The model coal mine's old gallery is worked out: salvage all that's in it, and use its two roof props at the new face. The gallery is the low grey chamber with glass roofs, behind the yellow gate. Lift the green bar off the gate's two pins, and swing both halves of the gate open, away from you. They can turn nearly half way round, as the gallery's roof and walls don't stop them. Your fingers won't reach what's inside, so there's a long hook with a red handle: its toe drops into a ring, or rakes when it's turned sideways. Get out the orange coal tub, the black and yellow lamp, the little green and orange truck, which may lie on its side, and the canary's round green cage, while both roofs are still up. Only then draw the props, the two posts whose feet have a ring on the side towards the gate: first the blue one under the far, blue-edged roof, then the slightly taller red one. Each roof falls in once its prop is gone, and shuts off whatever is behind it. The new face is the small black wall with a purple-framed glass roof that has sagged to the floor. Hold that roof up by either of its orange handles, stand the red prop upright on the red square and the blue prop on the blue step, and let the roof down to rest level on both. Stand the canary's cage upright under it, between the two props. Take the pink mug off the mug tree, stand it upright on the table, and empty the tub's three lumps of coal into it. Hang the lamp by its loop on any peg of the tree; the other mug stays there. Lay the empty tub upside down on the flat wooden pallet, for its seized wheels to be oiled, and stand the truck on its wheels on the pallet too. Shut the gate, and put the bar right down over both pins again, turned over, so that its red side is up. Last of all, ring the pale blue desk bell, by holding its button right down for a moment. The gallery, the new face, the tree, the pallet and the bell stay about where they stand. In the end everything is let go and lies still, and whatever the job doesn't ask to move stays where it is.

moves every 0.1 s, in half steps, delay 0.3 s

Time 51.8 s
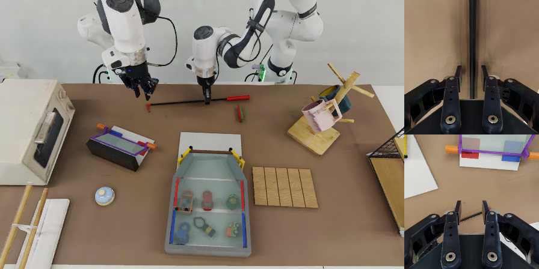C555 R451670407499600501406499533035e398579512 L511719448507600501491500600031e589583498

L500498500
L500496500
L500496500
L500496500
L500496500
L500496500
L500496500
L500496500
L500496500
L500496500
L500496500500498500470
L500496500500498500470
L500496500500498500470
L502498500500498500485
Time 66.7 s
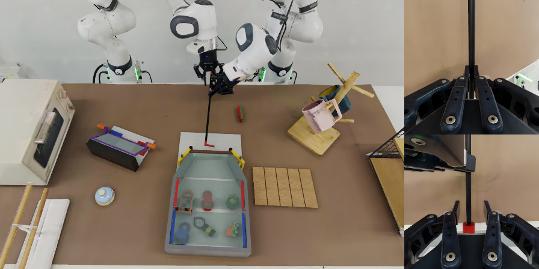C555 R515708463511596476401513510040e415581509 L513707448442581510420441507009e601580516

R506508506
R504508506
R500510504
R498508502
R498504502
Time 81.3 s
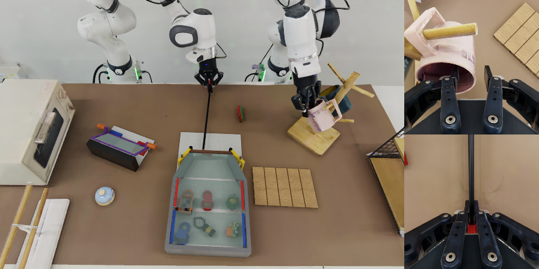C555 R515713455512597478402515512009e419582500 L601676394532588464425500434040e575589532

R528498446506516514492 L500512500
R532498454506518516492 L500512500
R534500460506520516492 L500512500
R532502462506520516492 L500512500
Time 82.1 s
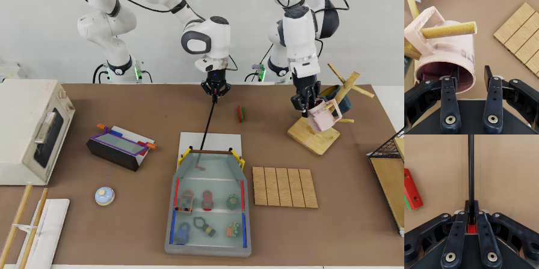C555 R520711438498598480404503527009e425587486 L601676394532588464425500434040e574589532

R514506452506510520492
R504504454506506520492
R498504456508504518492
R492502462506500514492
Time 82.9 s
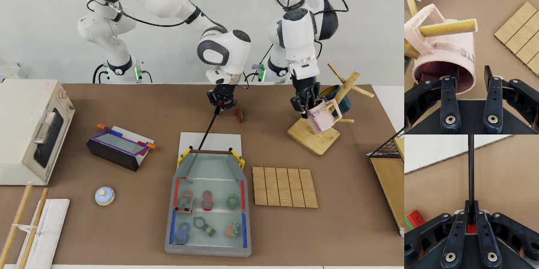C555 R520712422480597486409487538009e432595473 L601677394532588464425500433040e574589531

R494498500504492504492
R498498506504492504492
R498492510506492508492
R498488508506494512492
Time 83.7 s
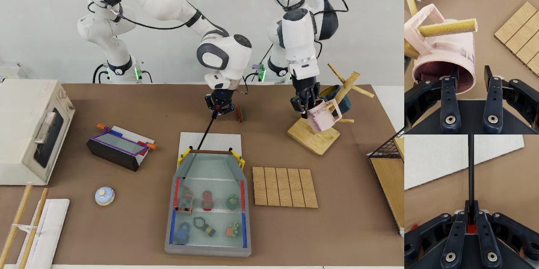C555 R517710417476596487409483538009e433597471 L601677394532588464425500434040e574589531

R508486512510492514492
R508486512510492514492
R510492512508494510492
R510496514506494506492
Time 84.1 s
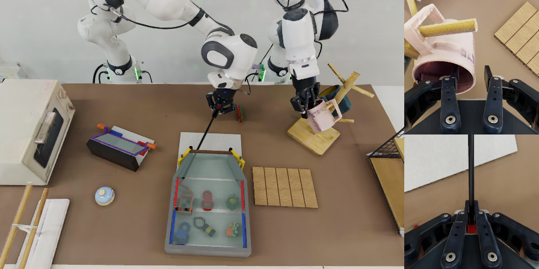C555 R517708416471595488410477538009e435599470 L601677394532588464425500434040e574589531

R508500514506494504492
R504500514506492504492
R502498514504492504492
R502498516504492504492
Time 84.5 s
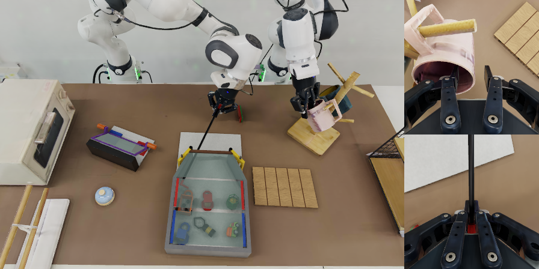C555 R518707416469594490411474538009e437600469 L601677393532588464425500434040e574589531

R502498516504492504492
R502498516504492504492
R502498516504494504492
R502498516504494504492
R502498514504494504492
R502498514504494504492
R502498516504494504492
R502498516504492504492
R504498516504492504492
R504498516504492504492
R502498516504492504492
R502498516504494504492
R502498514504494504492
R502498514504494504492
R502498514504494504492
R502498516504492504492
R502500516504492504492
R504500514504494502492
R502498512504496502492
R502498510504496502492
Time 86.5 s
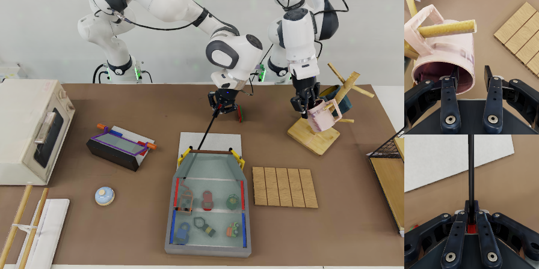C555 R518707417468594490411474537009e437600469 L601677393532588464425500434040e574589531

R502498510504496502492
R502498512504496502492
R502500512504496502492
R498500506504496502492 L500500502500500500460
R494498502504496502492 L500500502500500500460
R492498496506496502492 L500500502500500500460
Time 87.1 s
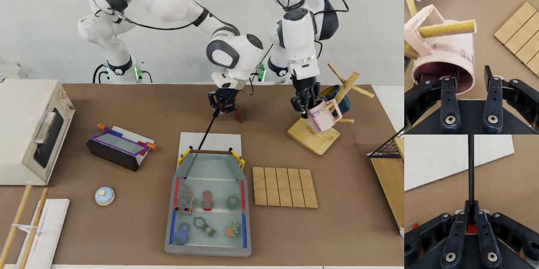C555 R518707417468594490411474537009e437600469 L601677393532588464425500434040e574589531

R490498494506496502492 L500500502500500500476
R490498494506496500492 L500500502500500500491
R490498494506496500492 L500502502500500500491
R490498496506496500492 L500502502500500500491
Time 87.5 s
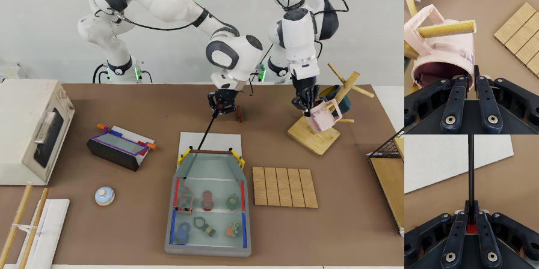C555 R517707415467594490411473537009e437600468 L601677393532588464425500434010e574589531

R490498494506496500492
R494498498506496500492
R496498504506496500492
R500498508506496500492
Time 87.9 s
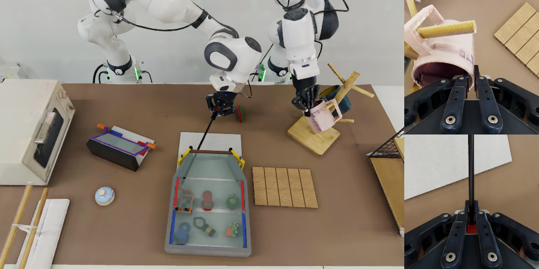C555 R515706412467594490411473537009e436600468 L601677393532588464425500434010e574589531

R500498510506496500492
R502498512506496500492
R500498512506496500492
R500498512506496500492
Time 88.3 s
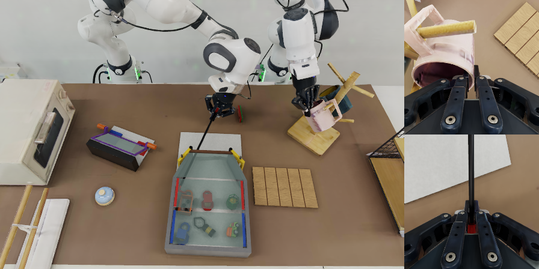C555 R515706411467594490411473536009e436600468 L601677393532588464425500434010e574589531

R500498512506496500492
R500498512506498500492
R500498512506498500492
R500498512
R502500512
R502500512
R502500512
R502500512
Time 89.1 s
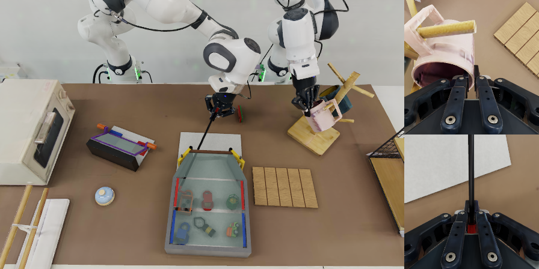C555 R515706411467594490411472535009e436600468 L601677393532588464425500434010e574589531

R502500512
R502500512
R502500512
R502498508
R502498506
hold
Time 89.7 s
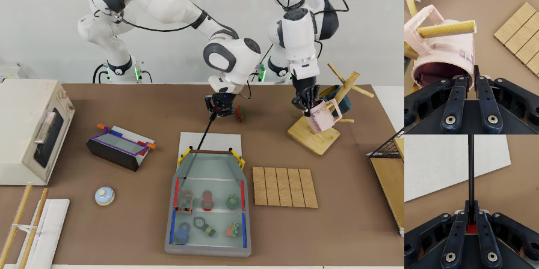C555 R515706412467594491411472535009e436600468 L601677393532588464425500434010e574589531

hold
hold
R502504502 L500494502
R506508502 L500488500
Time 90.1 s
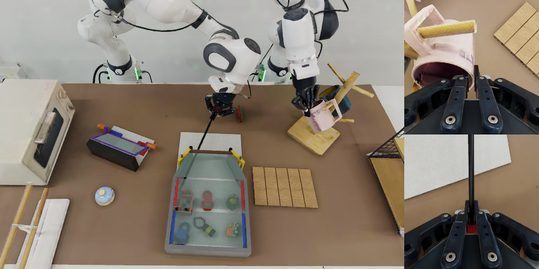C555 R515706413467594492411472535009e436601468 L601677393532588464425500434010e574589531

R508516502 L490480492
R512524502 L480472484
R516530500 L466464474
R518532498 L454458464
R516526494 L448456454
R514518492 L448458450
R512514492 L450460444
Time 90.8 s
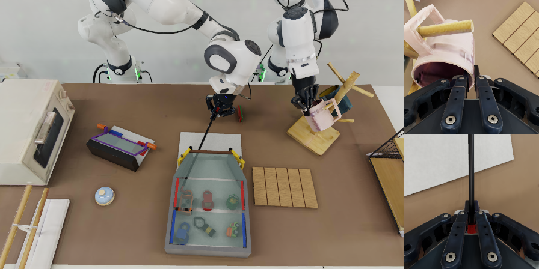C555 R516709414467594493411471534009e437602467 L598675393532588464425500434010e574589531

R510514494 L454462442
R512518498 L456462438
R512522500494500498492 L458462438
R514522506494500498492 L458460438
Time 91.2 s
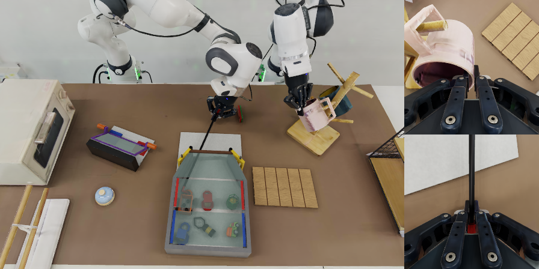C555 R517711414467594494411470533009e438603466 L590671389532587463425500434010e574589529

R514520510494500498492 L458458438
R514516518494500498492 L472464448
R514514524494498498492 L484470460
R506514538494496498492 L496478468
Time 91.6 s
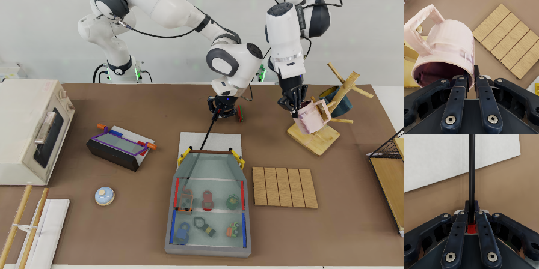C555 R518712415466594494410470533009e439603466 L584668384532588464425500434010e574588525

R498512550494494498492 L500480474
R492512560494492496492 L492482484502510500491
R485506568492490496492 L480482490506520500491
R485502570492488496492 L466482502510536500491
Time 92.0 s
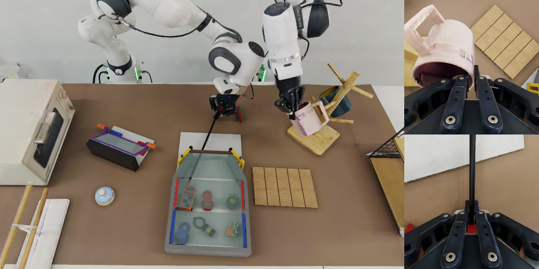C555 R520713419466594494410470531009e440603467 L582667382531588464425500434010e575587522

R485498570492488498492 L456484512514548504491
R487498568492490498492 L452486520516554506491
R490498564492490496492 L452492526518556508491
R492498562492490496492 L452494530518556508491
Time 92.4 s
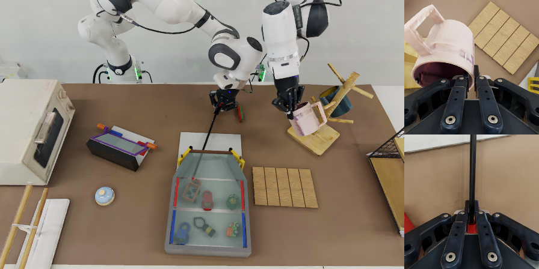C555 R520714430467594492408470524009e439600471 L578666383527589463415504447010e578586523

R492498562494490496492 L452494530516556510491
R492498562494490496492 L452492532516554510491
R492498564494490496492 L454492532518554510491
R490498564494492496492 L456494534520554508491
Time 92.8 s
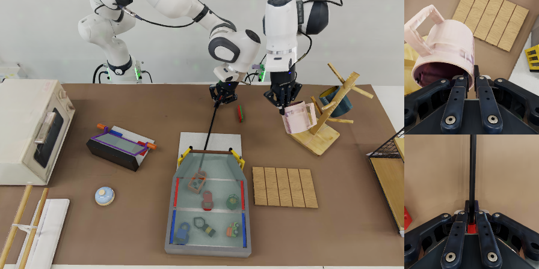C555 R520714438468594490407470519009e438598474 L572667388517592465405506469010e583585526

R488498566494492496492 L458496532522554508491
R483498568494492496492 L460504530528550508491
R481496570494494494492 L464512530532548508491
R477496570494494494492 L468520524540540508491
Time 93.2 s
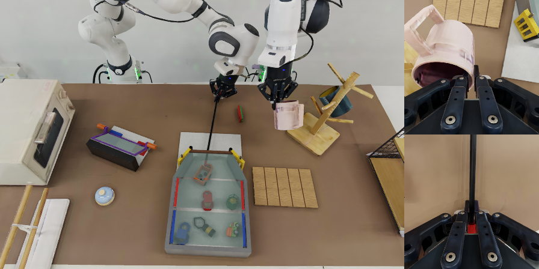C555 R521714446468594488406470514009e438596477 L567668395507596471400506495010e588584528

R475496570494494494492 L468524518544536508491
R473496570494494496492 L474530508550526506491
R473498570494494496492 L478536502552520504491
R473498570494496496492 L486542494554512500491
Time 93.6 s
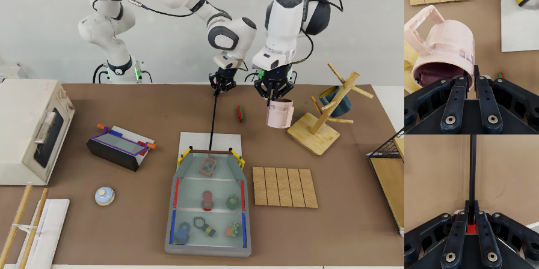C555 R520715457469594486405470508009e437593481 L565674404504600491402506517010e592582522

R473498568494496494492 L496546488554510494491
R474498564494498494492 L500550488554506492491
R474498562494498494492 L502552488554502490491
R476498556494500494492 L504552498546500492491
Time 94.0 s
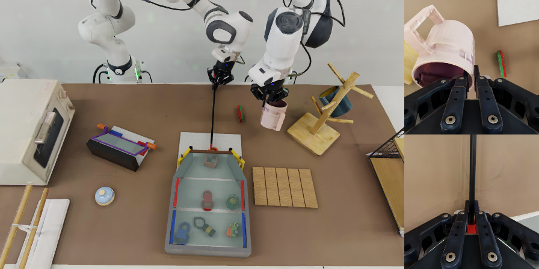C555 R518715467469594485405470505009e435591485 L564683409507598518403502524010e595581505

R480498552494500494492 L508550506538500494491
R484498548494502494492 L512540516524498498491
R488498544494502496492 L516528524512500500491
R490488530496502494492 L514506514
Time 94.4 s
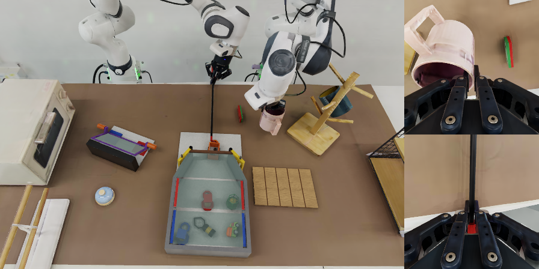C555 R517715474470594485405470503009e434590488 L566693412512591540403501525010e598583490

R490478516498502494492 L512492504
R482464502500504496492 L508484494
R476452494 L506480488494500502491
R470446488 L506484488494500502491
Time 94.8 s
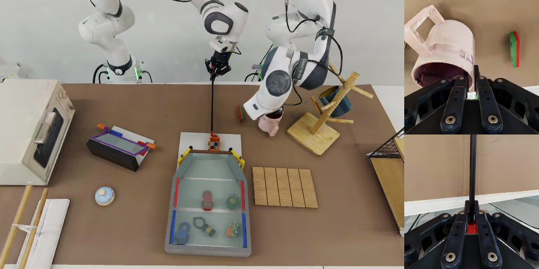C555 R517714480470594485405470503009e433589490 L567699416512588547403500525010e600585484

R464444488 L506490488494500502491
R460458492496502492492 L506498488494500502491
R454472496494504488492 L506504486492500502491
R448490498492508480492 L506510484492500502491
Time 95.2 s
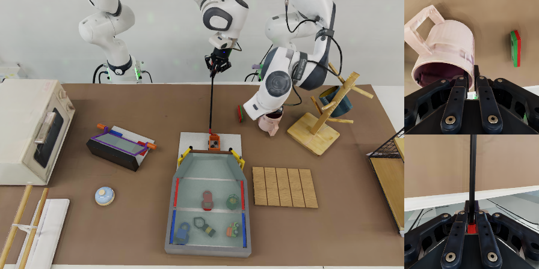C555 R516708479471595488404471504009e430587494 L567699417512588547403500525010e600585484

R446502496490512476492 L506512484494500502491
R444508496490514472492 L506508484494500502491
R440510492488514472492 L506508484494500502491
R442514488488514474492 L506508484494500502491
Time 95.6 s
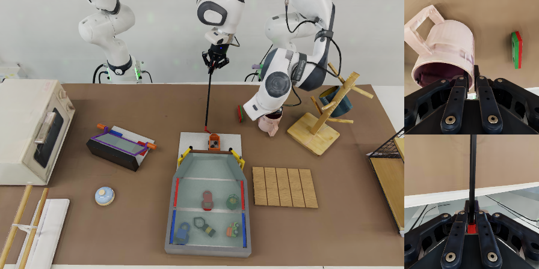C555 R513705480477597490403477508009e424583500 L567701417512588546403500525010e600585484

R442518484488512478492 L506508484494500502491
R448518482490512482492 L506508484494500502491
R460512482490508486492 L506508484494500502491
R468512482492506490492 L506508484494500502491
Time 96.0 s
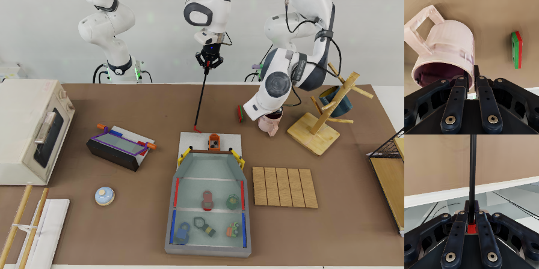C555 R508707482487599489402489515009e417581508 L567701417512588546403500525010e599585484

R474512484492506492492 L506508484494500502491
R474514484494506492492 L506508484494500502491
R474516484494506494492 L506508484494500502491
R474516484494506494492 L506508484494500502491
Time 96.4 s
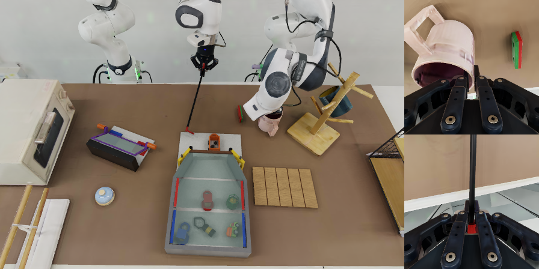C555 R505710481491599488402493517009e414580512 L567701417512588546403500525010e599585484

R476512486492506494492 L506508484494500502491
R480508486492506494492 L506508484494500502491
R484504488492506494492 L506508484494500502491
R484502486492506494492 L506508484494500502491
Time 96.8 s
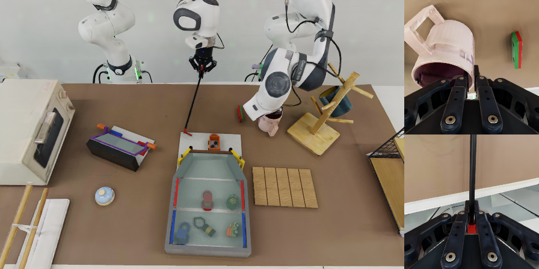C555 R503712480491599489402493518009e414580512 L567701417512588546403500525010e599585484

R486500486492504494492 L506508484494500502491
R484500486492504496492 L506508484494500502491
R484500486492504496492 L506508484494500502491
R484500486492504496492 L506508484494500502491
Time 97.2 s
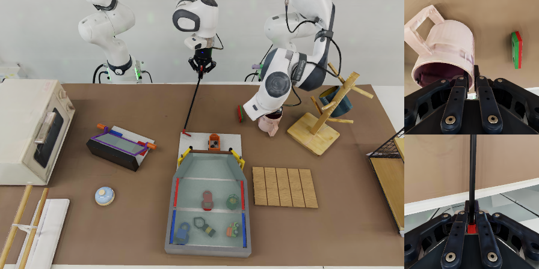C555 R503713480492599489402494519009e414580512 L567701417512588546403500525010e599585484

R484500486492504496492 L506508484494500502491
R484500486492504496492 L506508484494500502491
R484500486492504496492 L506508484494500502491
R484500488494504496492 L506508484494500502491
R488498492494502498492 L506508484494500502491
R494496494 L506508484494500502491
R498496498 L506508484494500502491
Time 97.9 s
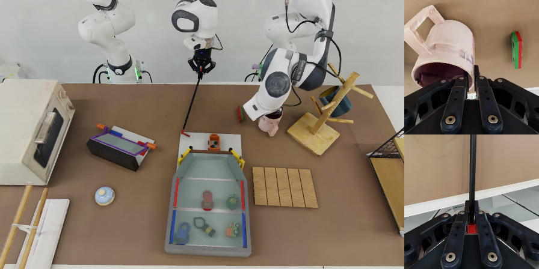C555 R502713479493599487402495520009e413580513 L567701417512588546403500525010e599585484

L506508484494500502491
L506508484494500502491
L506508484494500502491
L506508484494500502540
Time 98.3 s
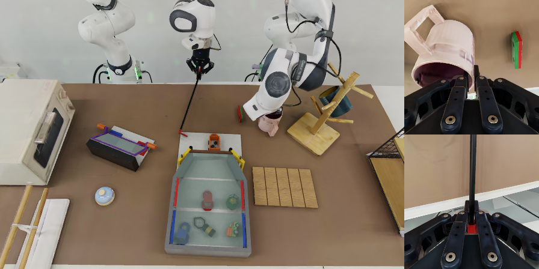C555 R501713479493599486402496521009e412580514 L567701417512588546403500525010e599585484

L506508484494500502540
L506508484494500502540
L506504482494500502540
L504496482496500502540
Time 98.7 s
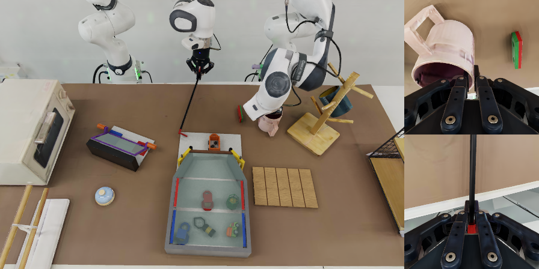C555 R501713479493599486402496521009e412580514 L567702417512588546403500525026e600585484

L502494486498500502530
L500492490498500502517
L498492490
L498492490
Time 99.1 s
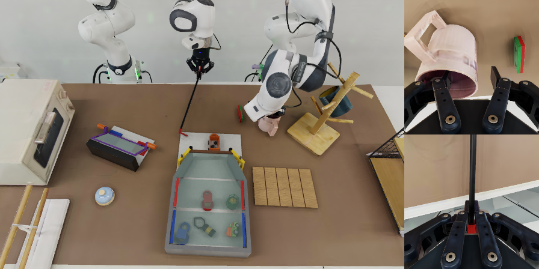C555 R501713479493599486402496521009e412580514 L568703416512589545403500525071e600585484

L500492492
L500492492
L500492492
L500492492
L498492492
L498492492
L496474484
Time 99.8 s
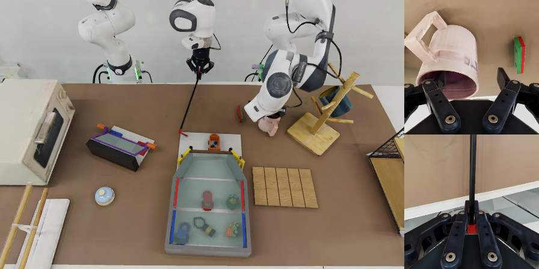C555 R501713479493599486402496520009e412580514 L568703416512589545403500525076e600585484

L494456476
L490428464
L490408458
L488406456486500504500
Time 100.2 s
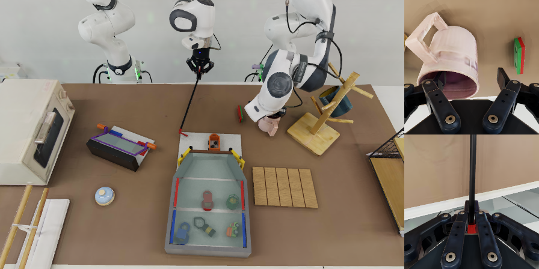C555 R501713479493599486402496520009e412580514 L567701414511589543403500524076e600585484

L488414456474500506500
L490428466462500508500
L490440476456500512500
L490448488452498514500
